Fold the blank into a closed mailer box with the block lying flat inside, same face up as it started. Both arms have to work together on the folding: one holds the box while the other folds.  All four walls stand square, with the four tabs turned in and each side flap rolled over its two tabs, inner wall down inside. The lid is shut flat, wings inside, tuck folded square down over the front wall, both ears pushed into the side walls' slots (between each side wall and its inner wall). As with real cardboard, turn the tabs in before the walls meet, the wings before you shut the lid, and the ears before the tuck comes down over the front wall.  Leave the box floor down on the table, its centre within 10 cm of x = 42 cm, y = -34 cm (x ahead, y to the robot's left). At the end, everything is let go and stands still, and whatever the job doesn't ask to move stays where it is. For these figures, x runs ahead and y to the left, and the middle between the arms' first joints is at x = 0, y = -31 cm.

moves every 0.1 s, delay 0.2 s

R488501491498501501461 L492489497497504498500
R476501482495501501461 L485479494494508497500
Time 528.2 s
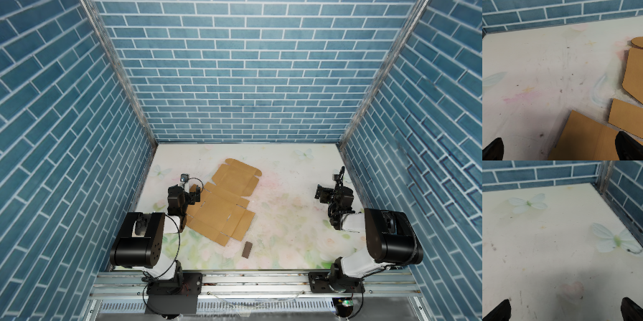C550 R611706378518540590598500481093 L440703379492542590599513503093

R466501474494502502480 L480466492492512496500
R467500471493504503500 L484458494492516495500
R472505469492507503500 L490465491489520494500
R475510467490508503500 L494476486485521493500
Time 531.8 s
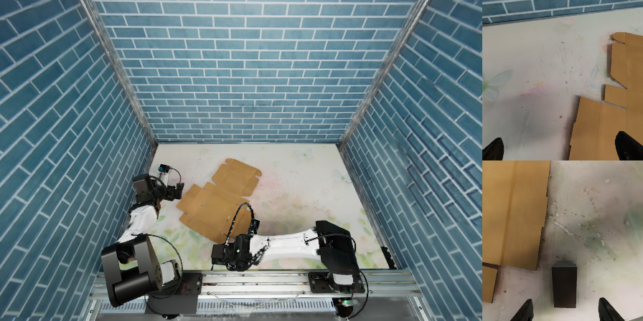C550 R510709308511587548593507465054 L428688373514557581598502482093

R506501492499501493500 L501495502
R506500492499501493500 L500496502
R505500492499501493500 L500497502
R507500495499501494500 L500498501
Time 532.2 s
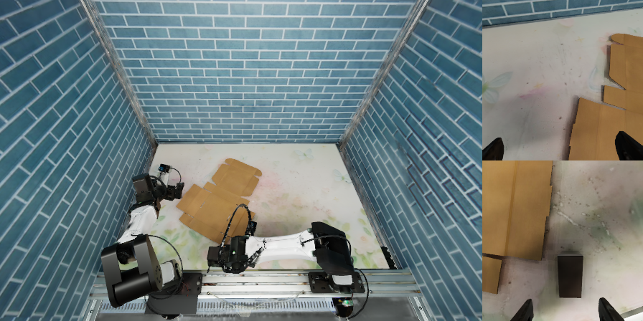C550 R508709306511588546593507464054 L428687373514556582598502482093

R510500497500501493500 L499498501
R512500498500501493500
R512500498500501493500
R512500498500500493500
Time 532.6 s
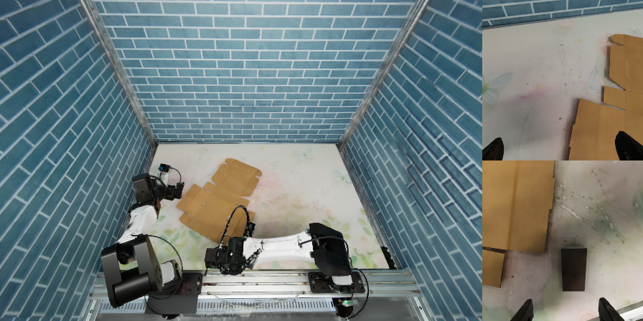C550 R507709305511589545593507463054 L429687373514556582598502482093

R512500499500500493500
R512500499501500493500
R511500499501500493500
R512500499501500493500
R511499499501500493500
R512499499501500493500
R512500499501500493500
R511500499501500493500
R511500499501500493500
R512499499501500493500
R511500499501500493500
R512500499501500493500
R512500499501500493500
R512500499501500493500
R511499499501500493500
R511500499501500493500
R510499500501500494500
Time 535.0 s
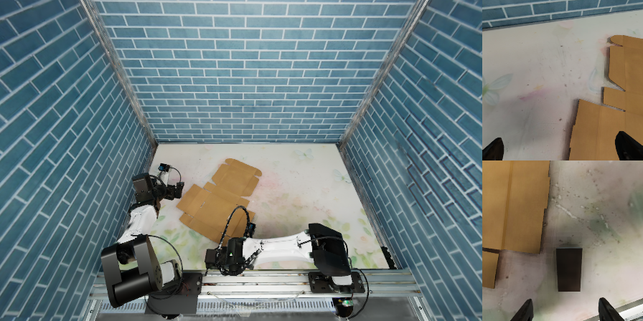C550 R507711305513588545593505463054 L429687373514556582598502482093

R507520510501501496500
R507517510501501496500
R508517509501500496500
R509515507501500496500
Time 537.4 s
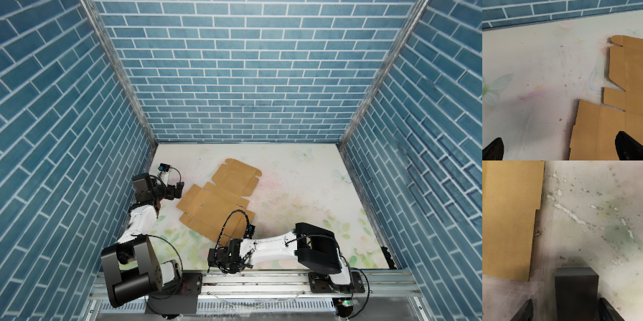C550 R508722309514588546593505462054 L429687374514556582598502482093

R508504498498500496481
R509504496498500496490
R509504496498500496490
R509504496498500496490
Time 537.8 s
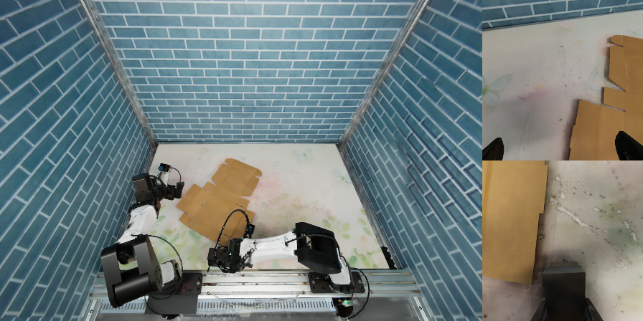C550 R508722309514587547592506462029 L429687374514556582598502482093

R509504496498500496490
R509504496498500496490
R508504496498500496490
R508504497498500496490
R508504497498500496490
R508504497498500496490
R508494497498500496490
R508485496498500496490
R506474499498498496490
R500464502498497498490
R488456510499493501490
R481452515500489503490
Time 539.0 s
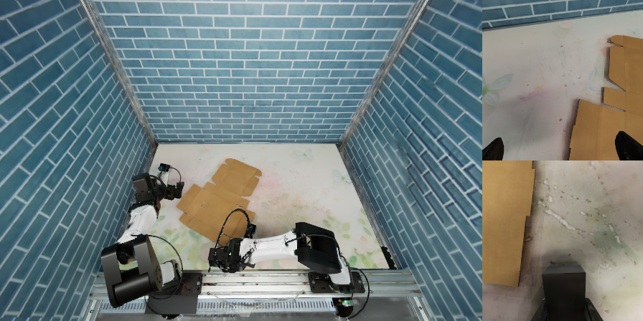C550 R511720309519587545593499463029 L429687374514556582598502482093

R474459523500483504490
R470467529500478503490
R475473523501482504490
R469478525502480505490
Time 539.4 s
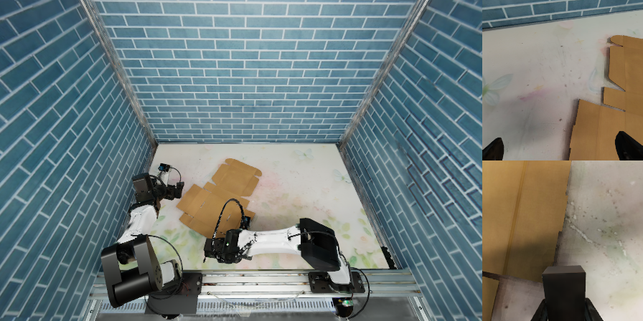C550 R506713315515588545597497474029 L429687374514556582598502482093

R463482527502477505490
R464483523502480506490
R461485528502479506490
R460486528501477505490
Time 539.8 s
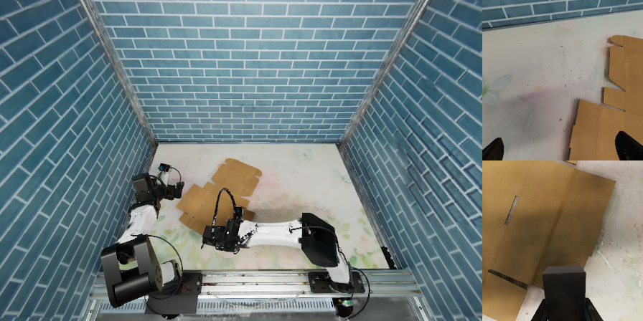C550 R500711324506588547600497494029 L429687374514556582598502482093

R463486523501480506490
R460485526501479507490
R458484528501477507490
R460483523501480507490
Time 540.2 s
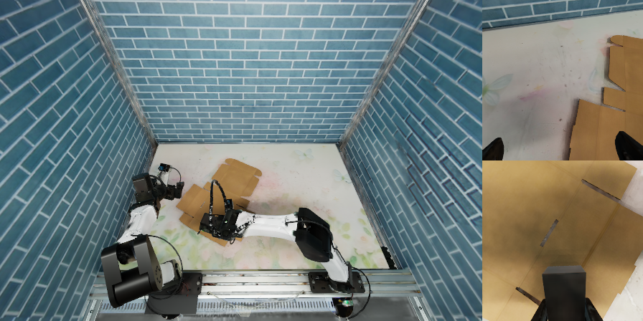C550 R495711331500589545599495510029 L429687374514556582598502482093

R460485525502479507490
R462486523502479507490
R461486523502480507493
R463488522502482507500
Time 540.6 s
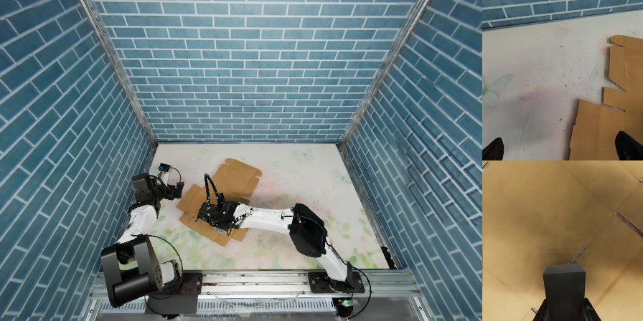C550 R488712339491590543596496528019 L429687374514556582598502482093

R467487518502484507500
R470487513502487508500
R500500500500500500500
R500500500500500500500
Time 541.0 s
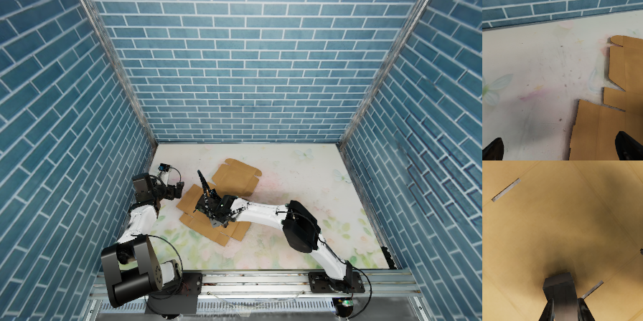C550 R483715346486591540591496542019 L429687374514556582598502482093

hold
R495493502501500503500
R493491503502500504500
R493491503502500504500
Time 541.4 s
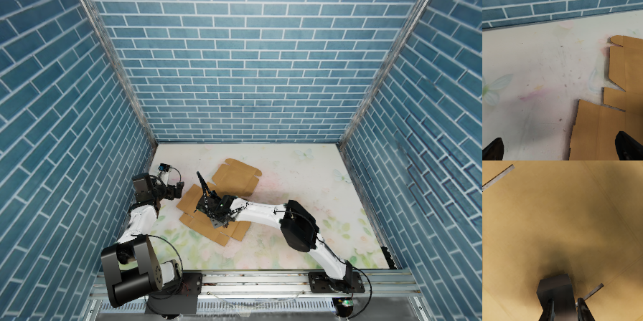C550 R485716345489592538590494542019 L429687374514556582598502482093

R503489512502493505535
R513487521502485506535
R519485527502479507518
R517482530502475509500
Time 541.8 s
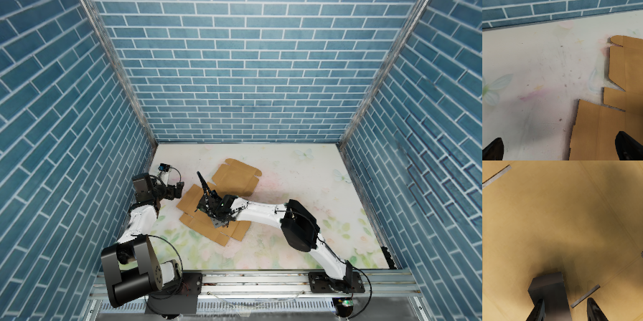C550 R490717348487592537588493548053 L429687374514556582598502482093

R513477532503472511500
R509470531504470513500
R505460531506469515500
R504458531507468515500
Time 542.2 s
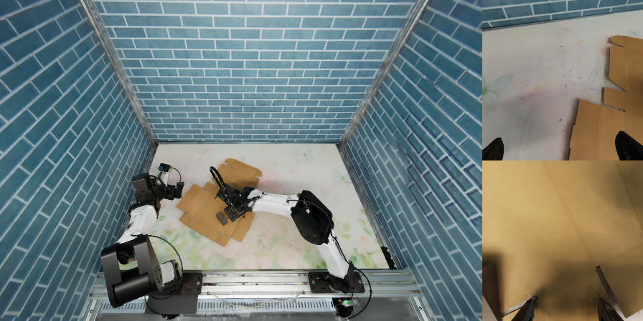C550 R502720356482594529578496563053 L429687374514556582598502482093

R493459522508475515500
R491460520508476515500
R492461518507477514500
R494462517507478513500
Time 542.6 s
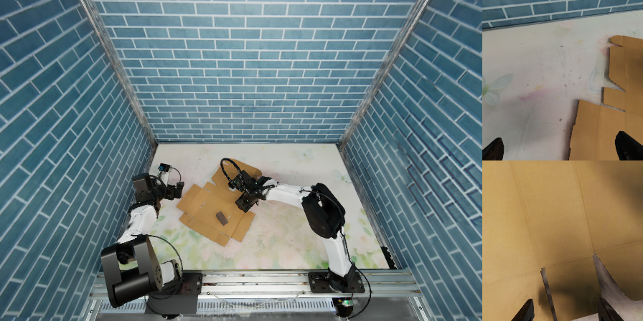C550 R510719365472593523563500577053 L429687374514556582598502482093

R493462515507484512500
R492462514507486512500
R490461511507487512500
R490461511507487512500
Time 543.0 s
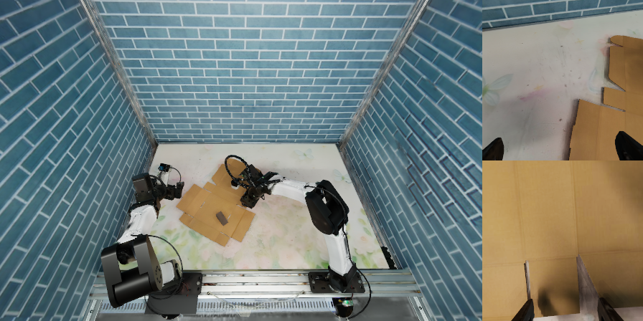C550 R513718369466592517551503586053 L429687374514556582598502482093

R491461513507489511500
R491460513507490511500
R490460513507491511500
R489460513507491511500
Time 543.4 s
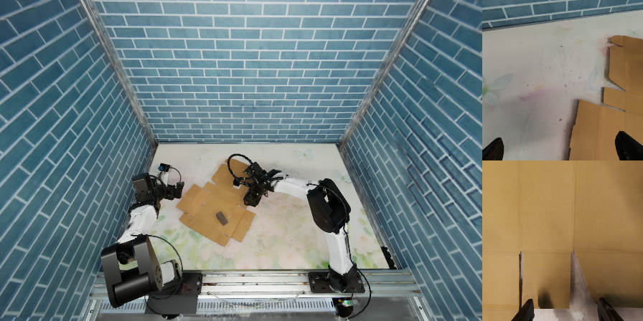C550 R515718371463592513543505590053 L429687374514556582598502482093

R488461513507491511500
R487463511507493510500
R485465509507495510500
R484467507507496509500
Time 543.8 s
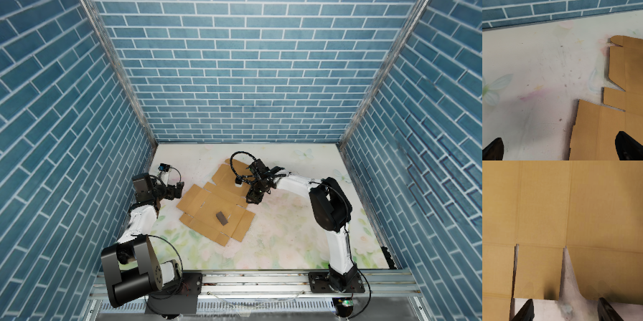C550 R516716373460591511538506592053 L429687374514556582598502482093

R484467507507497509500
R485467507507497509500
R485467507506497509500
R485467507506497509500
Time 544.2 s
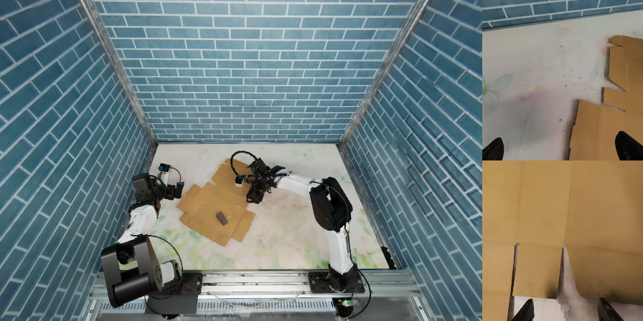C550 R516716373460591511537505593053 L429687374514556582598502482093

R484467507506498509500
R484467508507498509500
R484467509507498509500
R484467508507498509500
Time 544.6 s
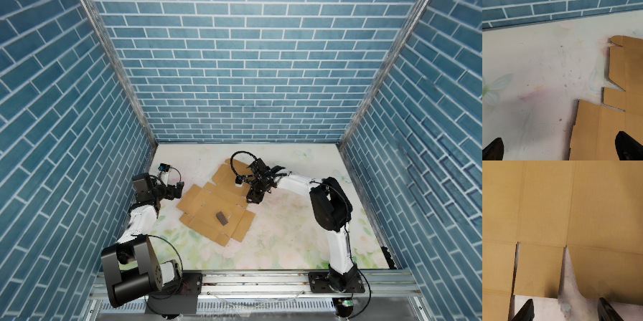C550 R516716372460591510537506593053 L429687374514556582598502482093

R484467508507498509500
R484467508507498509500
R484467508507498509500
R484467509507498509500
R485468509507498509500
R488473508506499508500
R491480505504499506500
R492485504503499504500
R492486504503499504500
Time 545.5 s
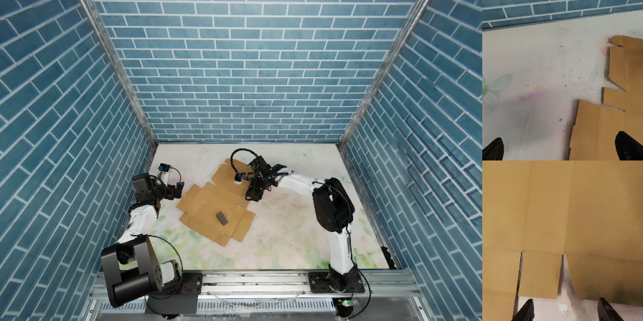C550 R514712374456589513536505593053 L429687374514556582598502482093

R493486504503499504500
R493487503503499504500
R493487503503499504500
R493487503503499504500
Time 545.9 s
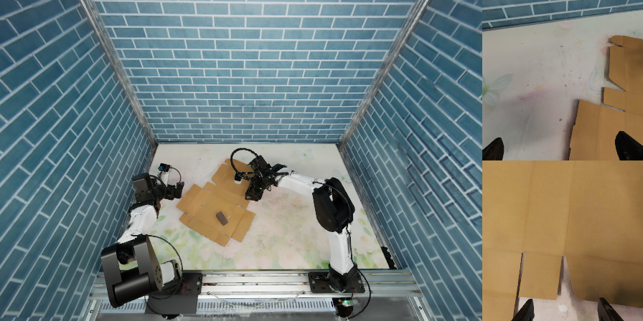C550 R514711374455588513536505593053 L429687374514556582598502482093

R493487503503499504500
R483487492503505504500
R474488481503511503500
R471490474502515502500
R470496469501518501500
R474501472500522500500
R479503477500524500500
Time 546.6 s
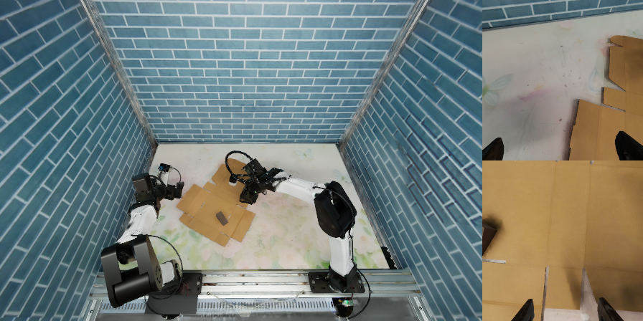C550 R504708365453587517541504591053 L429687374514556582598502482093

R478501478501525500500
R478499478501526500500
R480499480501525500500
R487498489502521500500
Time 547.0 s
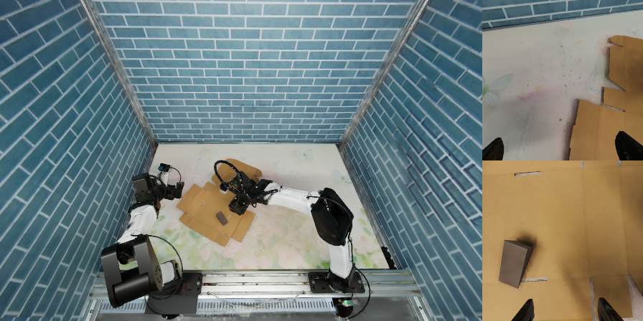C550 R495709353458587524558505581053 L429687374514556582598502482093

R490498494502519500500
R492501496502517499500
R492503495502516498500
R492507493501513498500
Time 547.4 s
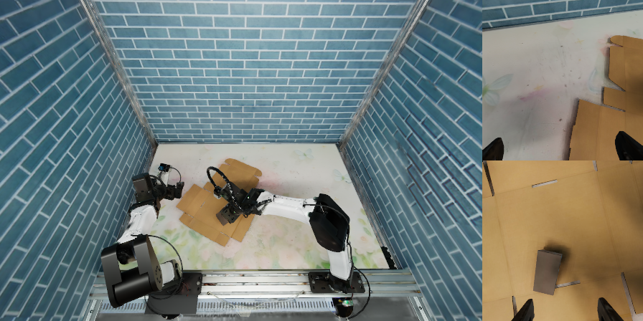C550 R490706348460586530568506574053 L429687374514556582598502482093

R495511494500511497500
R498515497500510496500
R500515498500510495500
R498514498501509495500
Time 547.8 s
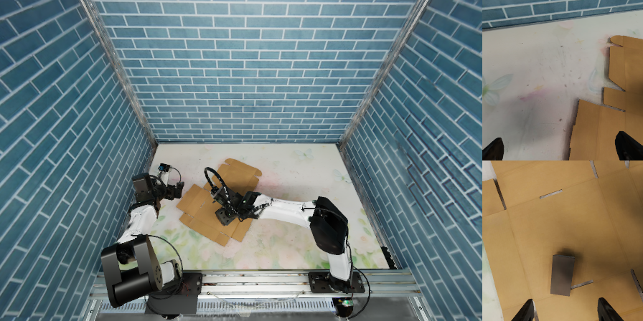C550 R486705345460586533573507568053 L429687374514556582598502482093

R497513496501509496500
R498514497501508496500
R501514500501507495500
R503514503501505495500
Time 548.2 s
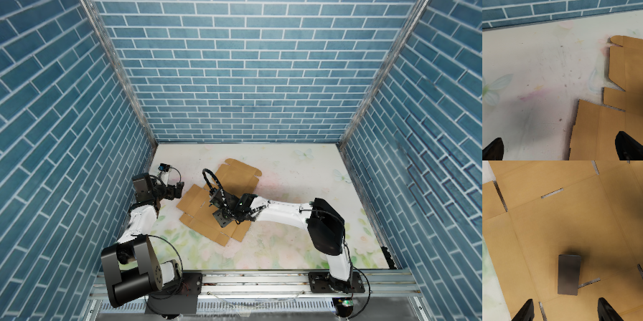C550 R485705342462586535576507565053 L429687374514556582598502482093

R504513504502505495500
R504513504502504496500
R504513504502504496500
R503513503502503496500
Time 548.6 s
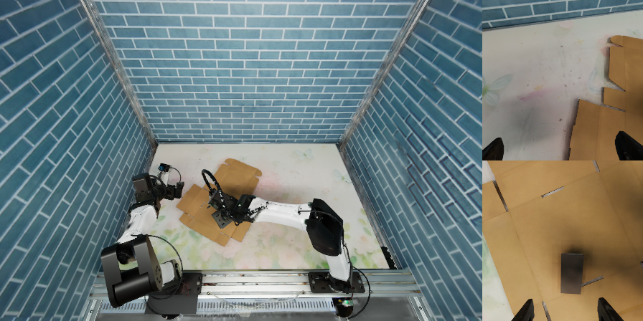C550 R484705342463586535577507563053 L429687374514556582598502482093

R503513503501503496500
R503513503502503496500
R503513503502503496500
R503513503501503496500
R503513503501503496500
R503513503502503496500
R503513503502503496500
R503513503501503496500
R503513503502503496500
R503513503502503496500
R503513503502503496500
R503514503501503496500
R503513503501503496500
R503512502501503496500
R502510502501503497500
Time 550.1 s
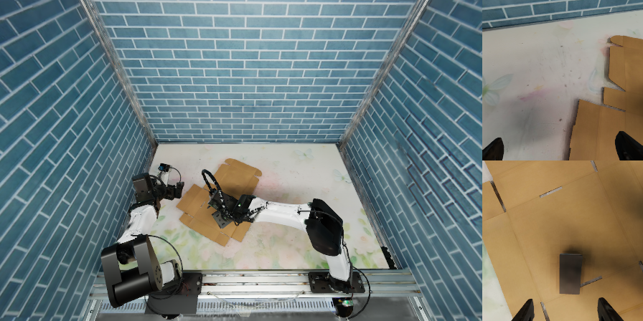C550 R485706342464586536577506563053 L429687374514556582598502482093

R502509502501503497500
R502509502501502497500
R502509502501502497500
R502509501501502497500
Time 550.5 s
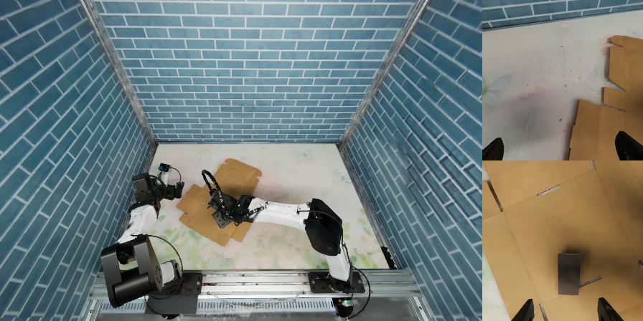C550 R485706343465586536578506562053 L429687374514556582598502482093

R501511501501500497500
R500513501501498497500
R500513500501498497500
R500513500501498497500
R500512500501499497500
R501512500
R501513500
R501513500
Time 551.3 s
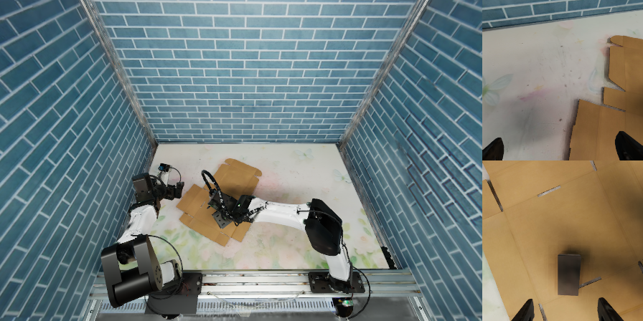C550 R485706343465586536577506563053 L429687374514556582598502482093

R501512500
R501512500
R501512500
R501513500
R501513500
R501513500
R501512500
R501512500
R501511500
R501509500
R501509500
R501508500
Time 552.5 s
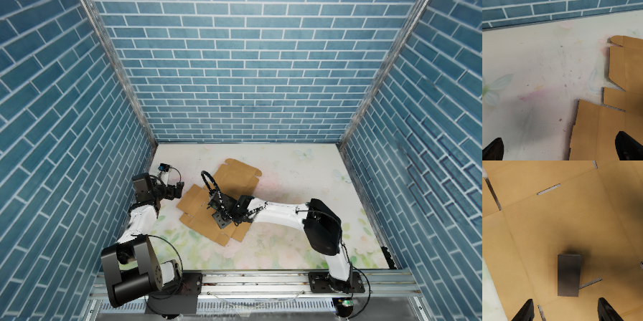C550 R485707343465586536577505563053 L429687374514556582598502482093

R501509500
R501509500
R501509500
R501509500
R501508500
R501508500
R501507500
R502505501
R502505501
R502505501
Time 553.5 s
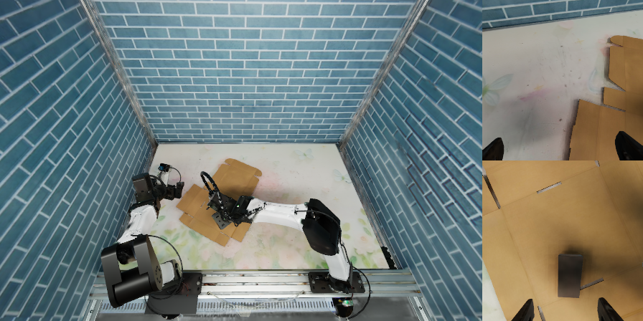C550 R485708343465587536577505563053 L429687374514556582598502482093

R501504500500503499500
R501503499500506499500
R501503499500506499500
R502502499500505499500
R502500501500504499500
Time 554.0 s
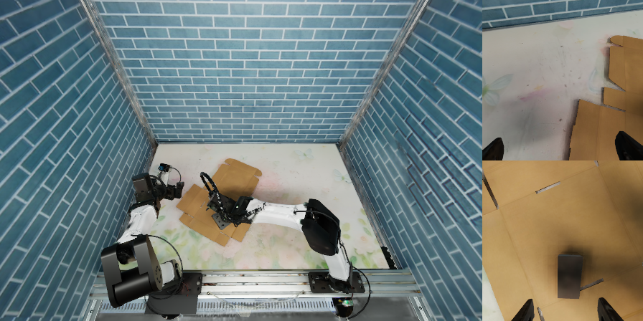C550 R484709342466587537578504562053 L429687374514556582598502482093

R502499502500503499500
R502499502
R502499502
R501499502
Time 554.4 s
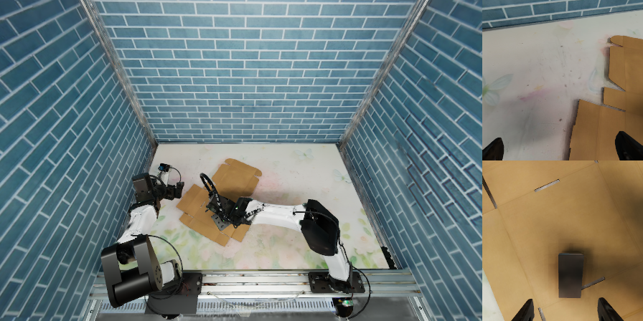C550 R485709342467587537579504561053 L429687374514556582598502482093

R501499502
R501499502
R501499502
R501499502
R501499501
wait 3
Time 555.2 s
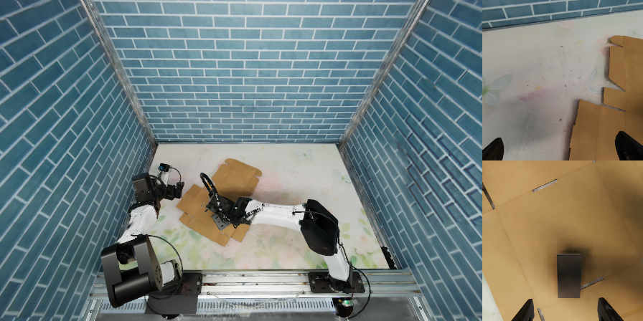C550 R485709342468587538580503560053 L429687374514556582598502482093

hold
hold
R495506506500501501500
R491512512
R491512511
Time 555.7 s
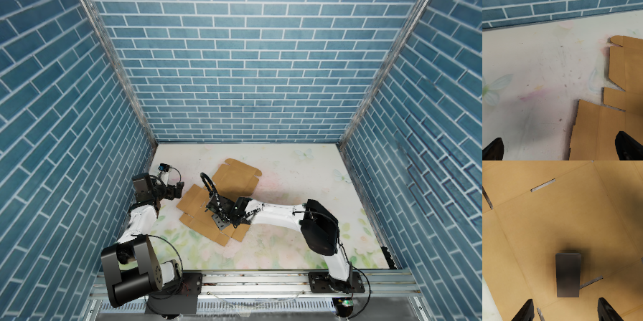C550 R485709342468587538580503560053 L429687374514556582598502482093

R492513511500501501500
R493511511
R492506511501501503500
R494507511501501503500
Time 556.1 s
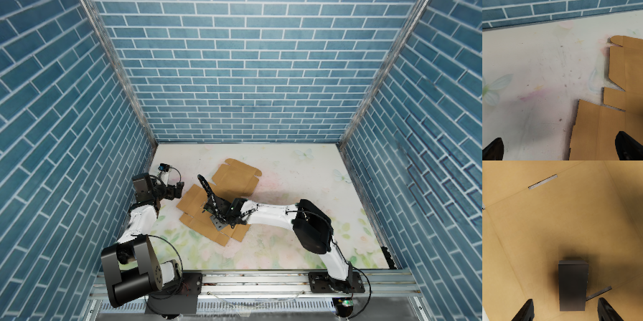C550 R482714343470588537580502560053 L429687374514556582598502482093

R496507510
R496508509
R497506508
R498507508
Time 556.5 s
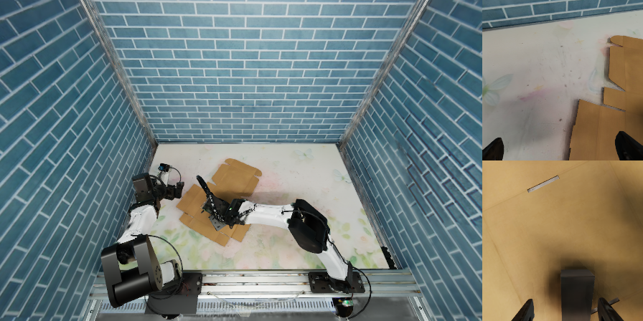C550 R481717345469587538580503559053 L429687374514556582598502482093

R499508508
R499509508
R500511507
R500508506
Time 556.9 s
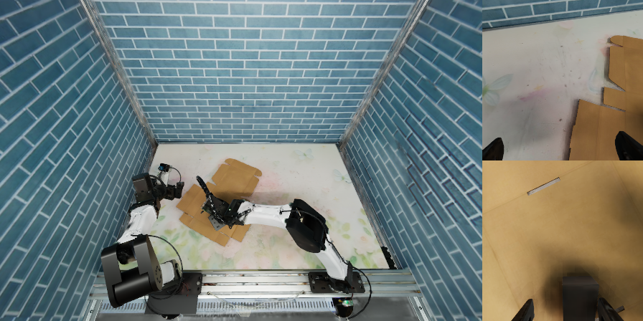C550 R480718345469587538581503559053 L429687374514556582598502482093

R501506505
R502504505
R502504505
R502504505
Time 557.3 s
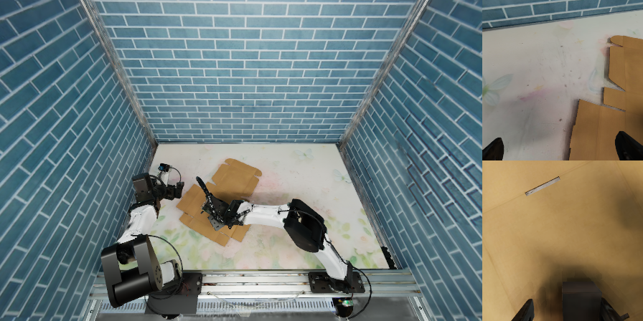C550 R479719346469587538581503559053 L429687374514556582598502482093

R502504505
R502504505
R503504505
R503504505
R503504503
R502505501
R502505501
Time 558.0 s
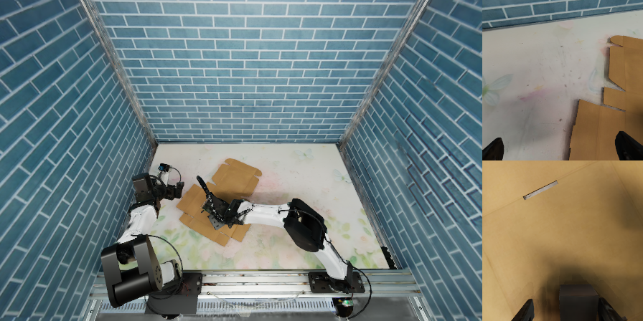C550 R479719347468586539581504559053 L429687374514556582598502482093

R503505501
R502505501
R502505500
R503505500
R502504501
R503504501
R503504501
R503504500
R503505500
R503504501
R503505500
R503504500
R503504500
R503503500499500499465
R503502500499500499465
R503502501499500499482
R503503500499500499491
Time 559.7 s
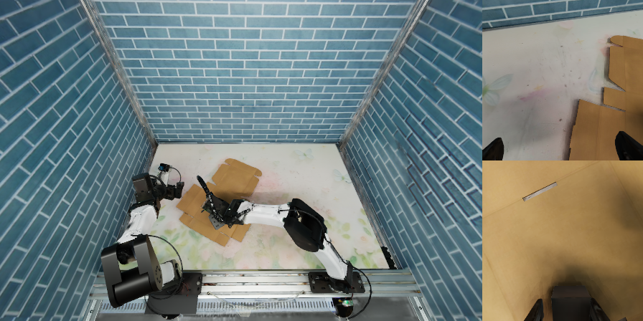C550 R479719347468586539581504558028 L429687374514556582598502482093

R503503500499500499491
R503503500499500499491
R503503500
R503503500
R503503500
R503503500
R503503500
R503502500
R502502500
R502502500
R502502500
R502502500
R502502500
R502502500
R502502500
R502502500
R502502500
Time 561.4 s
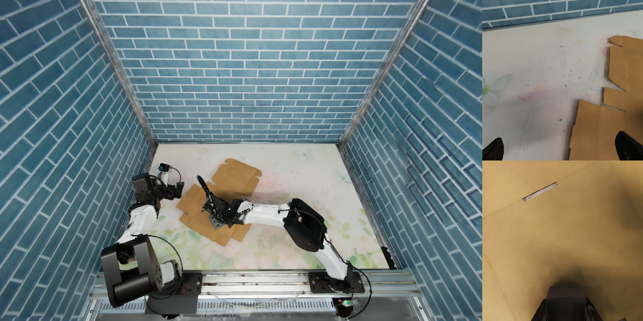C550 R479719347468586539581504558028 L429687374514556582598502482093

R502502500
R502502499
R502502499
R502502499
R502502499
R502502499
R502502499
R502502499
R499496500
R497490501
R494484502
R489480504
R481480507502500503490
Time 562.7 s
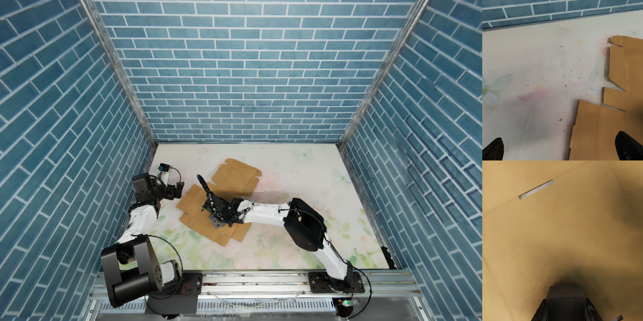C550 R481719347471588537581502558028 L429687374514556582598502482093

R474481510503500504490
R471484512503500505490
R472488512502500504490
R479488508502500504490
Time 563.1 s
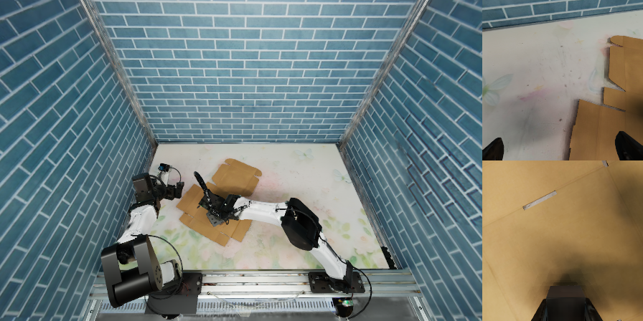C550 R476717349472589537581502558028 L429687374514556582598502482093

R484491505502500504490
R488493503503500504490
R486495503503500505490
R486496504503500506490
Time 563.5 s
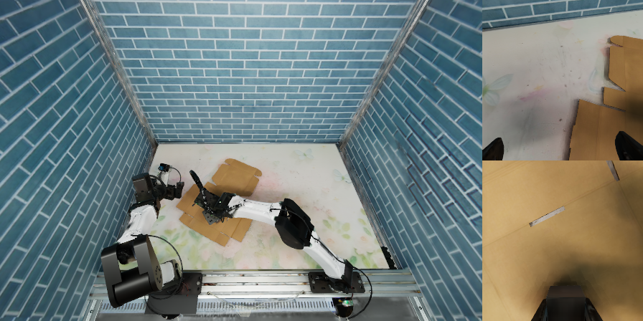C550 R474719351473589536582501558028 L429687374514556582598502482093

R486499504503500506490
R486502503503500505490
R487505503503500505490
R489507502503500504490
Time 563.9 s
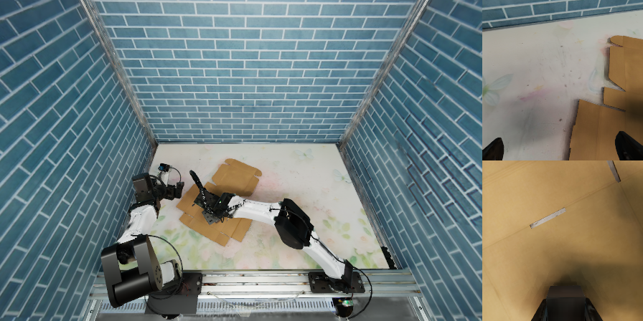C550 R473719351472589537582502558028 L429687374514556582598502482093

R490507501502500504490
R492507500502500503490
R493507500
R494507499
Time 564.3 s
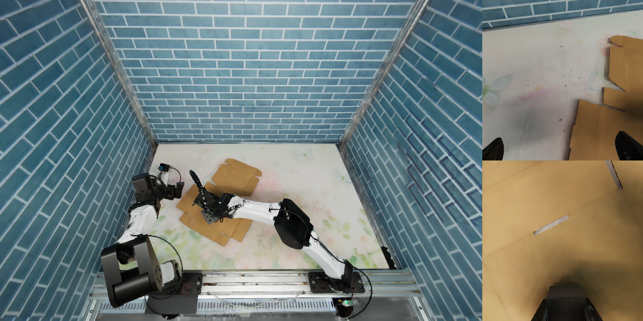C550 R472719352470588538582503558028 L429687374514556582598502482093

R494507499
R494507499
R494507499
R494507499
R494507499
R495507498
